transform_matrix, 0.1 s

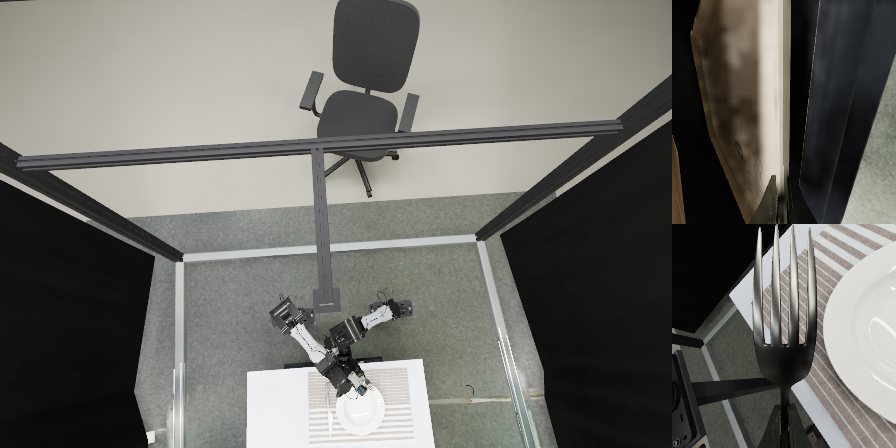R 257 59 123, 15 70 -70, 73 -55 -40, 6. L 233 -7 -115, 79 -5 -61, -61 -5 -79, 8. Camera 144 -39 1758, -32 2 -95, 7 100 0
right matrix: 0.669 0.728 0.148 0.257 0.447 -0.553 0.703 0.059 0.594 -0.404 -0.696 0.123; gripper: 0.006
left matrix: -0.012 -0.611 0.792 0.233 -0.998 -0.046 -0.050 -0.007 0.067 -0.790 -0.609 -0.115; gripper: 0.008

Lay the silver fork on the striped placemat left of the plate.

right matrix: 0.795 0.585 0.159 0.280 0.232 -0.536 0.811 0.068 0.560 -0.608 -0.562 0.160; gripper: 0.000
left matrix: 0.004 -0.562 0.827 0.246 -1.000 0.010 0.012 0.002 -0.015 -0.827 -0.562 -0.122; gripper: 0.001
